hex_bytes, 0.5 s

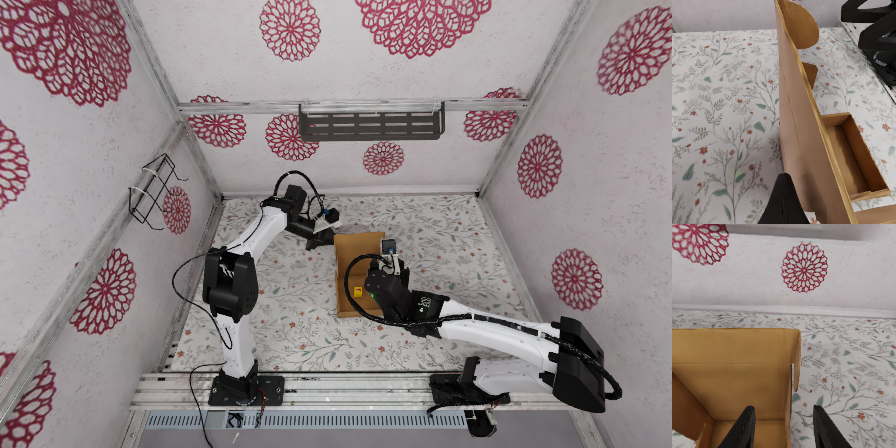R 116 654 411, -2 29 96, 100 -4 3, 41. L -8 698 494, 85 51 -10, -11 -1 -99, 0. Camera 891, -2 78 63, 100 2 0

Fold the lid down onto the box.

7FC7FF8007FB7FE7FB8BB800800800800800800FFF
